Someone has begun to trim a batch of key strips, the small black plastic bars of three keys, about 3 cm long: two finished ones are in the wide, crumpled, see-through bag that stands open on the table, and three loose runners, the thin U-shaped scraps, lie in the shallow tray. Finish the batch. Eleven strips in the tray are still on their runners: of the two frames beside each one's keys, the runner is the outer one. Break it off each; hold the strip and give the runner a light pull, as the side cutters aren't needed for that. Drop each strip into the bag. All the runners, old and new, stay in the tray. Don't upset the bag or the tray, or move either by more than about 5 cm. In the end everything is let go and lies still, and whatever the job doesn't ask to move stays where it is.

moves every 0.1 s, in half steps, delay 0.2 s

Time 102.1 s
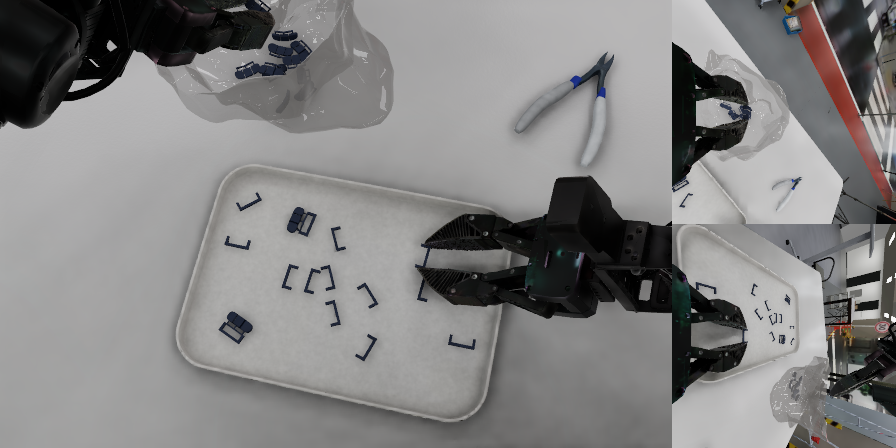C567 R505712330417550525529500596024e595630253 L466685385542575552573506432027e409617277

R500498500500500500514 L500498500500498500514
R500498500500500500514 L500496500500498500510
R498494501500500500511 L506484490497508505508
R498494501499500498505 L506472484495518512500
R498490501 L506452476497526518500
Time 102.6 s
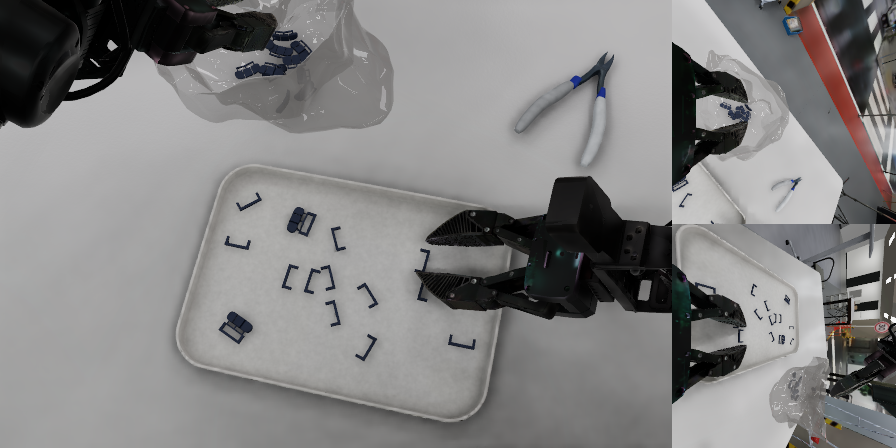C567 R505712329417550525528500596034e595630253 L466685385542575551572506431035e409616278

R498488501 L507442465496528522500
R500492500 L504460478498518515500
R498492501 L508466471499518513500
R498490501 L504472447495526518500
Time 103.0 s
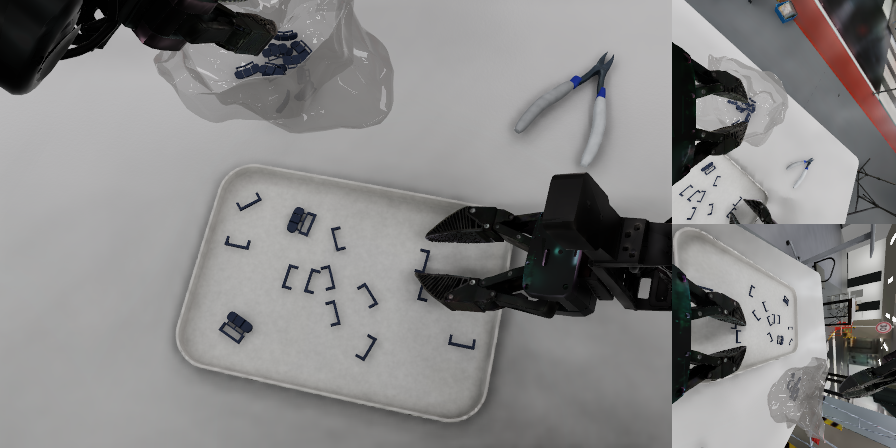C567 R504710329417550524528500596037e596629253 L469676379541582541559511420036e407609280

R498492501 L505474467497518513500
R498492501 L504488463498518515500
R498490501 L503500437495526520500
R498492501 L504496455497518513500
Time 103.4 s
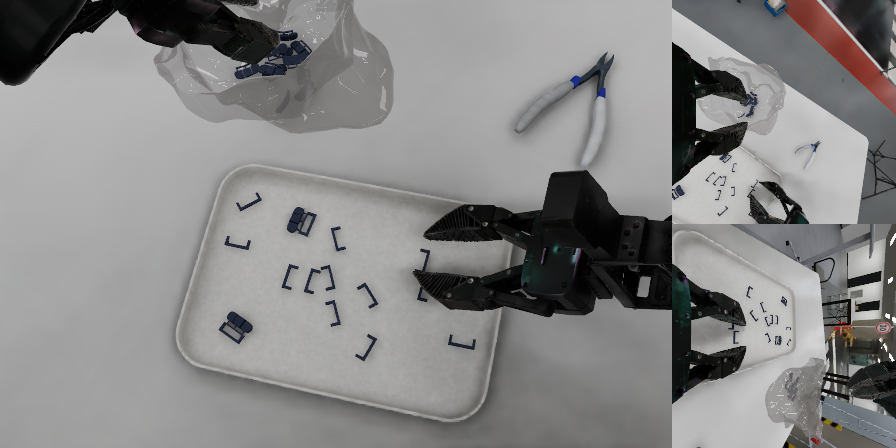C567 R504709329417550524528500596037e597628253 L470671371538586533545513412036e405603282

R498492501 L501510460497518513500
R498490501 L501526446495526520500
R499492502 L503520460496518514500
R496490499 L503528466496518514500
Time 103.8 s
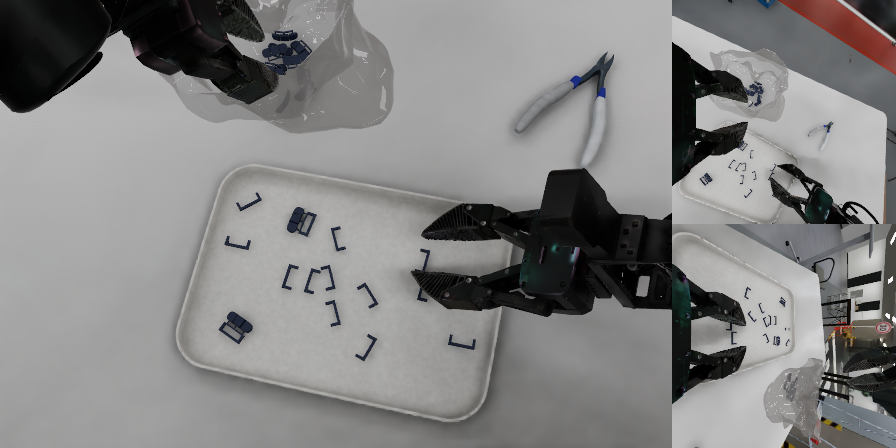C567 R503708329417550524528500596037e598628253 L471673361533591524529515405036e403600282

R491486498 L503544458495526518500
R493488498 L507536465496520514500
R493488498 L503538472497518513500
R493486498 L502550470497526518500
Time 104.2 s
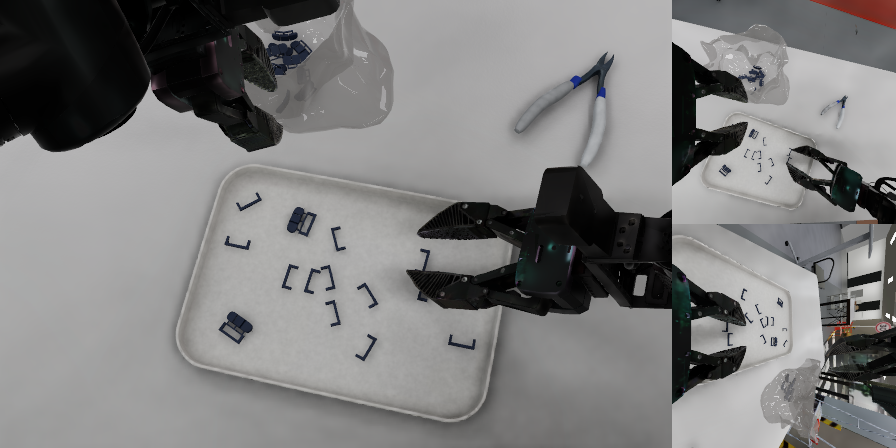C567 R502706328417550524528500596037e599627253 L472679353525595516512514402036e405598283

R494488500 L503542472496520514500
R494488500 L498544480496518514500
R491486498 L498554480495524518500
R491486498 L500544479496518514500
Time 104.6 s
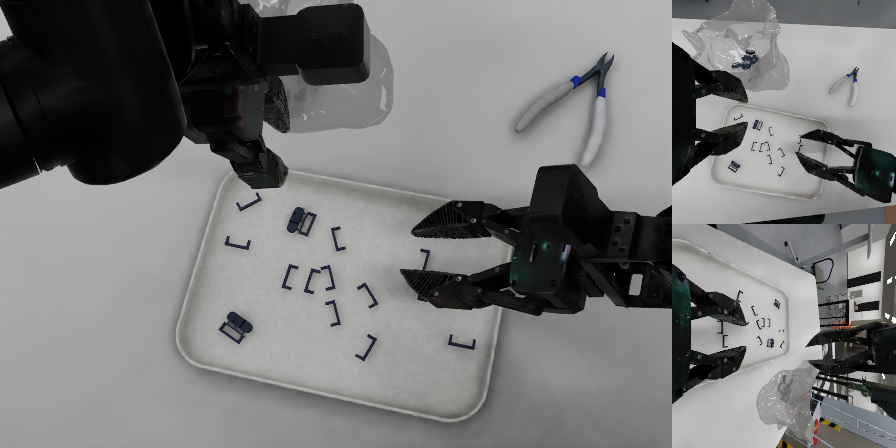C567 R501704328417550524528500596037e599626253 L473688347518598511496512401036e408599284

R493488498 L498540486497516511500e520516505
R494488500 L497542490497518513500e526518505
R494488500 L501550481494518514500
R496492501 L497530490496510507500
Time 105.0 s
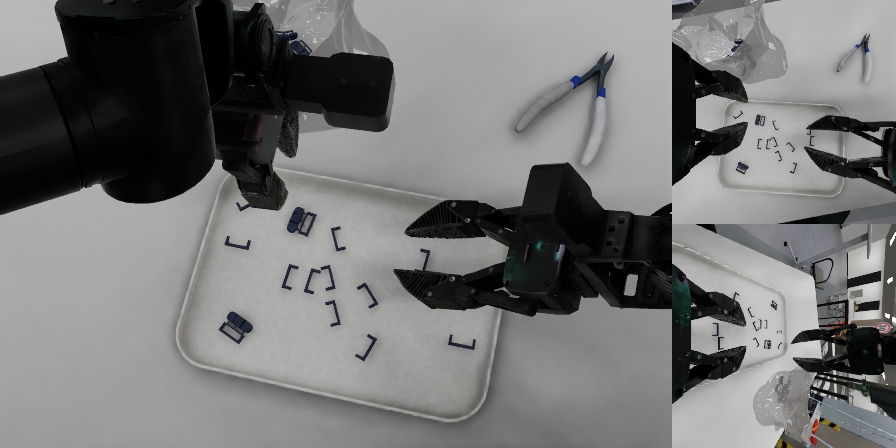C567 R499702327417550524528500596037e600625253 L473696345509599506480508402036e412600286

R498494501 L497524497498508507500
R498492501 L498524499498508507500
R498492501 L501526496498510507500
R498494501 L497522497500508506500
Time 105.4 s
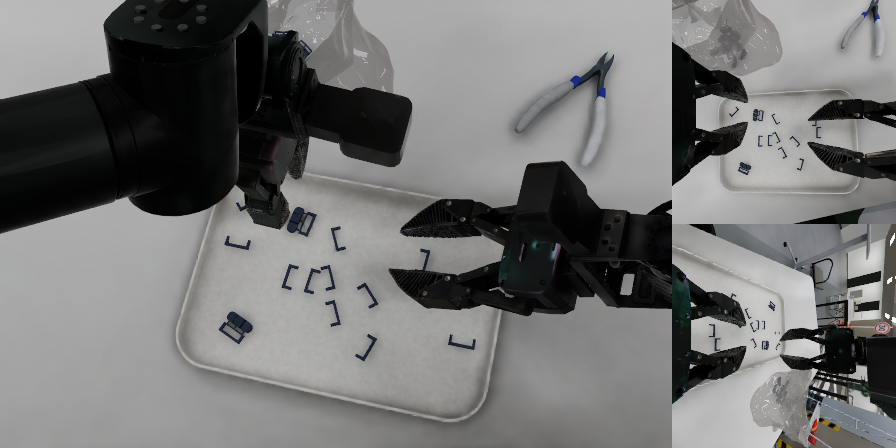C567 R498700327417550524528500596037e600625253 L473702343503600503471504404036e417602287

R498496501 L497518497499506504500
R498496501 L499516496499506504500
R498494501 L498516499499504504500
R498494501 L501518496497506505500
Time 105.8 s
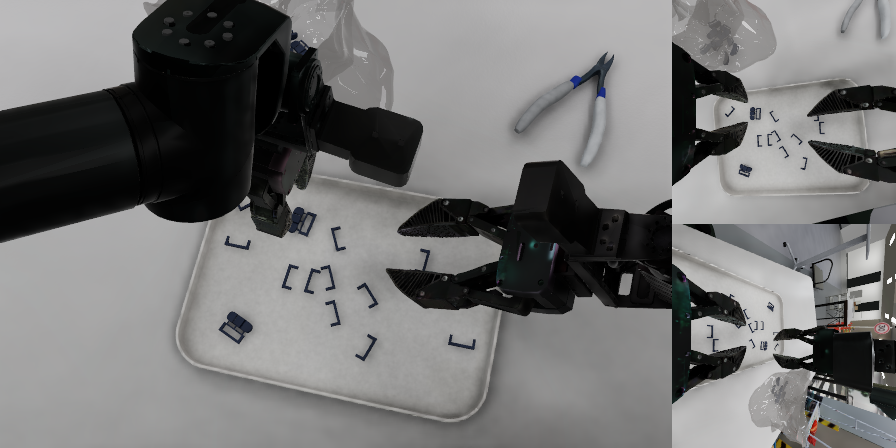C567 R497699327417550524528500596037e601625253 L473706342499600502466502406036e420603288

R499496502 L499512498
L499506498
hold
hold
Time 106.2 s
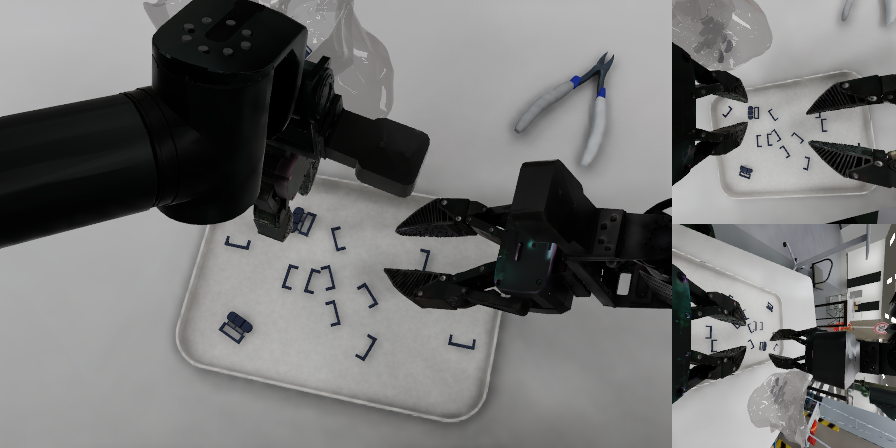C567 R497699327417550524528500596037e601624253 L473709342497600501463500407036e422604288

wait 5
R498500499 L500512500
R494502500 L500524500
R492502500 L501528498
R492504502 L501524498
R495506504 L502516499
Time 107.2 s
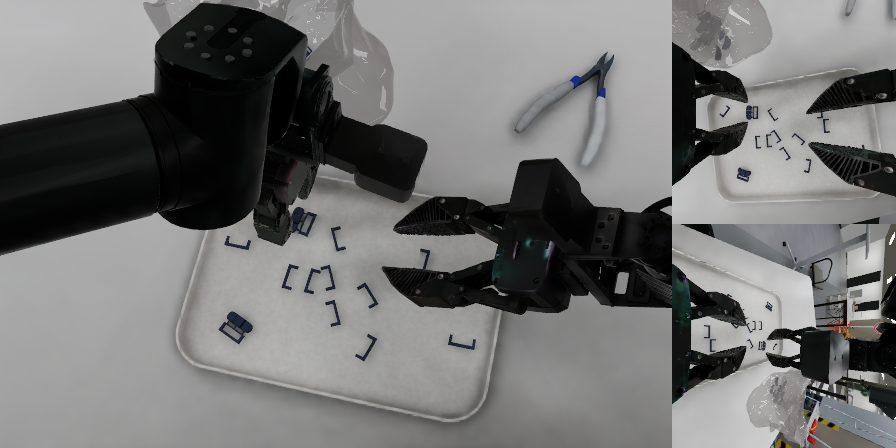C567 R496699327417550525528500596037e600625253 L472712342497600501463500407036e423606288

R493504504 L502512499
R494504502 L502506501500502500480
R494504502 L502504499500502500480
R494506502 L501504498500500500484
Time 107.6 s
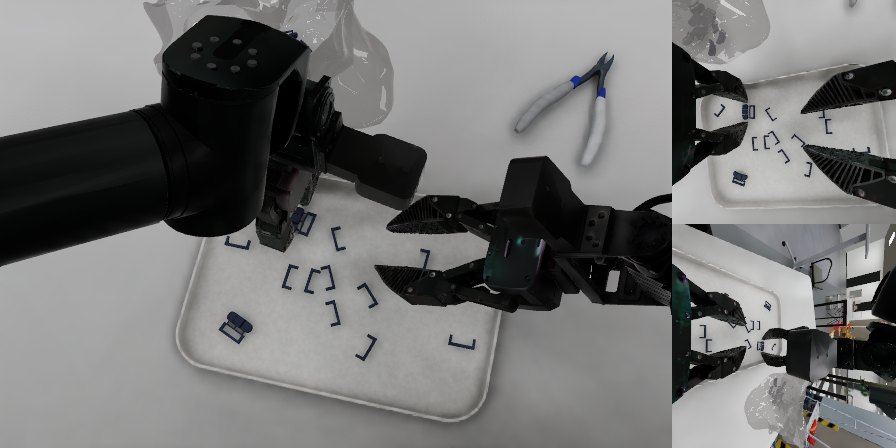C567 R495699327417550525528500596037e599625254 L472715342496600501463500407036e424607288

R492506502 L501506496500500500490
R490508503 L501492496500500500490
R488508503 L501478496500500500490
R488508503 L504472493495498491490
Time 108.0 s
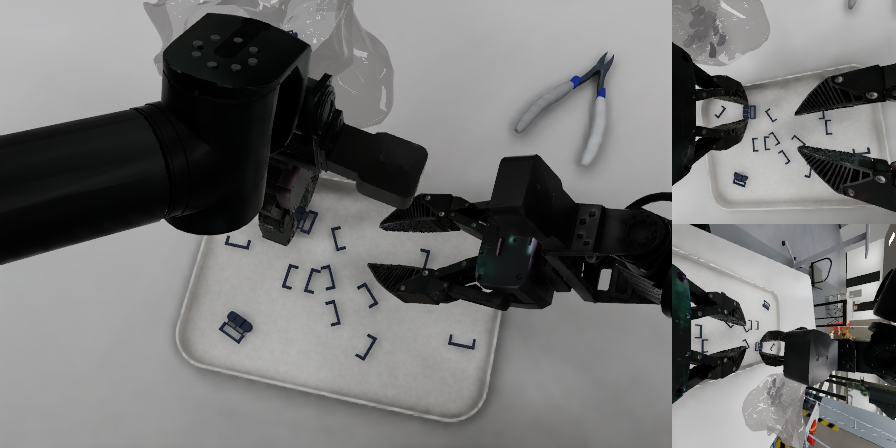C567 R493699328417550525528500596037e598626255 L473714342497600502463500407027e424607288

R488508503 L508472492493496483490
R488508503 L511476487492494477490
R486508502 L520478482492494473490
R488508501 L517484481493492475490
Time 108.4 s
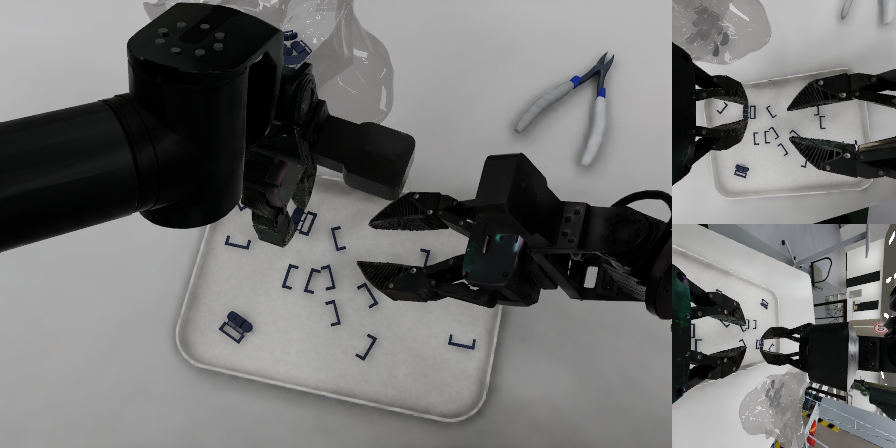C567 R490700329417550525529500596037e596627256 L473710340504600498464500407027e419605287

R490508501 L515488479492494479490
R494506502 L514490484493496483490
R496504501 L509494493497498490490
R498506501 L509494493497498490490
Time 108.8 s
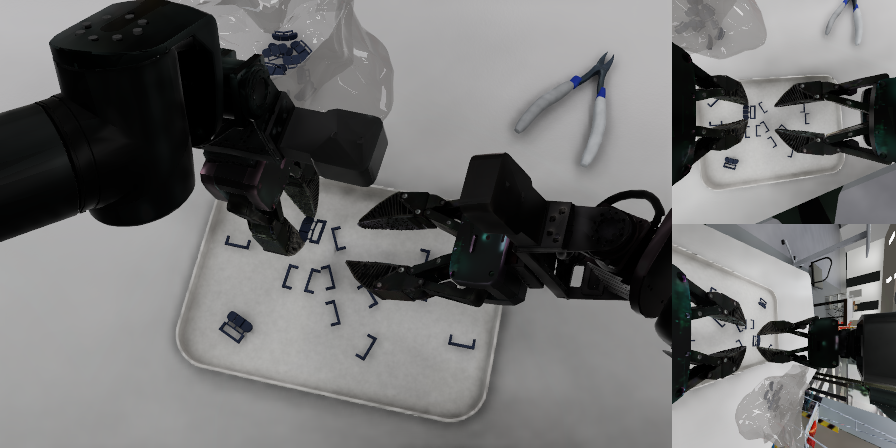C567 R488701329417550525528500596037e594628257 L476707336520598493468500405027e411606284

R496506501 L513492488496498487490
R494506502 L509494489496496487490
R494506502 L511494489496496487490
R498506501 L510494491497498490490
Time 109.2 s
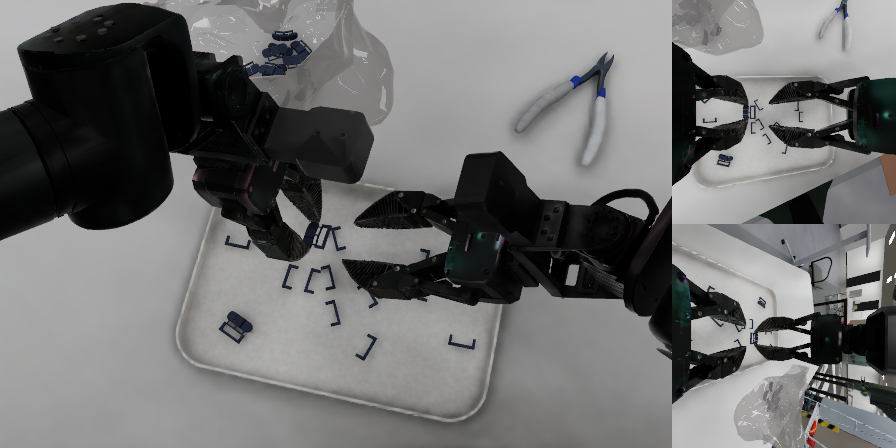C567 R487701330417550525529500596037e593628257 L477706334527596492470500405027e408607282

R499504498 L505496496
L504496501e498510494
L504496501e499510496
L504498499
